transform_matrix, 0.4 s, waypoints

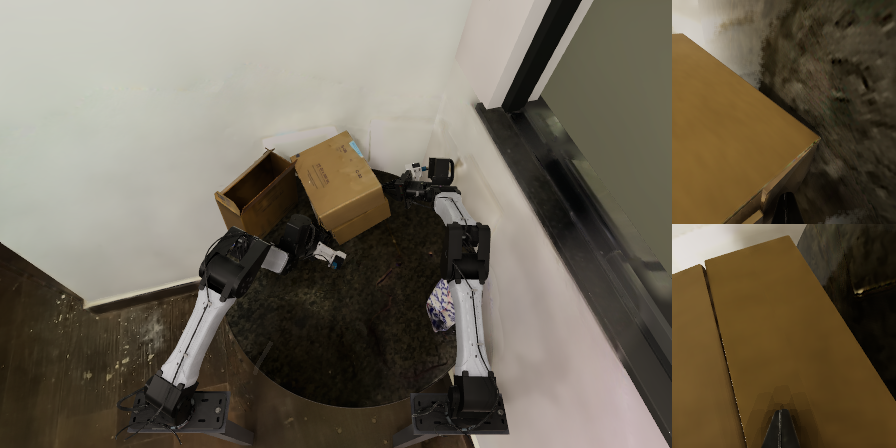R 633 -175 121, 37 86 -36, -28 -27 -92, 0. L 509 -15 33, 59 -60 -54, -40 36 -84, 0. Camera -116 -15 1114, 53 -2 -85, 0 -100 2
right matrix: 0.888 -0.276 0.368 0.633 -0.440 -0.272 0.856 -0.175 -0.136 -0.922 -0.363 0.121; gripper: 0.000
left matrix: -0.700 -0.401 0.590 0.509 -0.713 0.361 -0.601 -0.015 0.028 -0.842 -0.539 0.033; gripper: 0.000

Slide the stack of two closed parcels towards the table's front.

right matrix: 0.931 -0.315 0.187 0.555 -0.299 -0.360 0.884 -0.199 -0.211 -0.878 -0.430 0.086
left matrix: -0.620 -0.330 0.711 0.458 -0.784 0.283 -0.552 -0.030 -0.019 -0.900 -0.435 0.082
